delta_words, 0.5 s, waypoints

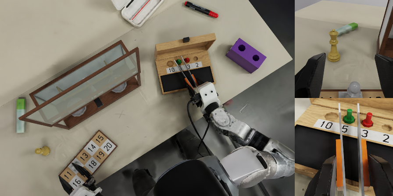R 152 914 213, -43 40 81, 88 -2 48, 29. L -231 852 -66, -73 11 67, 67 -3 74, 48. Camera 952, 0 98 18, 100 0 0

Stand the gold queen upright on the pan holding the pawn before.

R right 0 tipaway 0 close 2 L left 70 up 3 away 9 tipnear 2 cw 17 tipleft 1 close 1
